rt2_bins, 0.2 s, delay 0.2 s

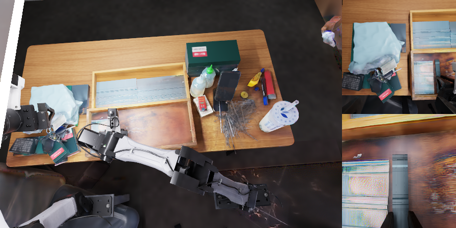R 266 177 56, 49 14 -86, 2 -99 -15, 19. L 277 346 303, 49 0 -87, 1 -100 0, 92. Camera 55 -40 857, 33 -1 -94, -6 -100 -1

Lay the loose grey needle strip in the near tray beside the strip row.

0 128 128 128 128 128 128 255 128 128 128 128 128 128 0
